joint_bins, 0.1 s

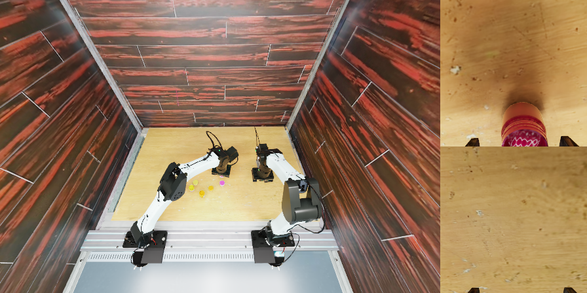R joints 6 91 64 -62 0 7, 270 -275 88, -1 -1 -100, 0 -100 1, 55. L joints -50 140 122 -65 -7 -37, 343 -64 37, 17 -1 -98, -20 -98 -2, 55. Camera -112 -56 884, 62 0 -79, 0 -100 0

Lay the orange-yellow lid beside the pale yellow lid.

128 128 128 128 128 128 156 129 118 114 127 132 129 157
